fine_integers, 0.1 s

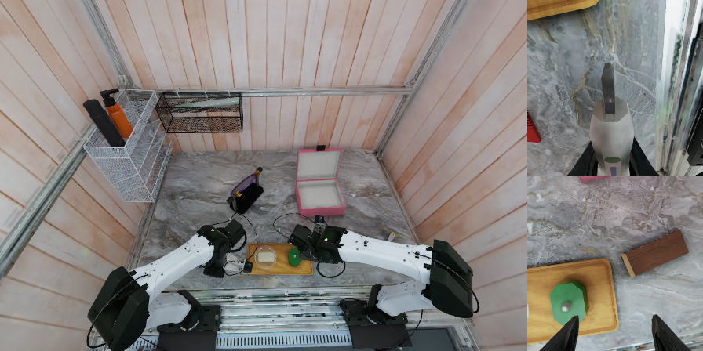R 184 -127 94, 36 -10 -93, -17 -99 4, 66. L 147 218 68, 5 15 -99, -98 18 -2, 26. Camera -115 59 895, 63 -1 -78, -3 -100 -1
18376,-12670,9387,30079,-2428,5788,6566,14695,21815,6809,-19241,23097,1187,2572

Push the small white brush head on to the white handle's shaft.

18886,-17153,10515,29354,-3216,6279,6545,14801,19871,8370,-20459,22422,-440,0
